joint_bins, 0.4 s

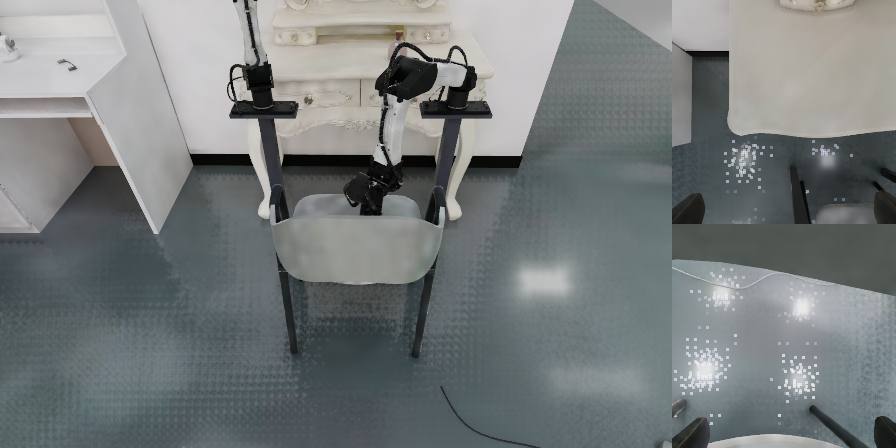R joints 141 161 79 36 -19 -40, -442 -20 -191, -71 14 -69, -5 97 25, 93. L joints 14 77 99 -83 6 11, 279 348 320, 49 1 -87, 1 -100 0, 94. Camera -1133 -3 597, 72 6 -69, 5 -100 -3

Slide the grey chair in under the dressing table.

131 137 144 128 119 118 254 128 128 128 128 128 128 255
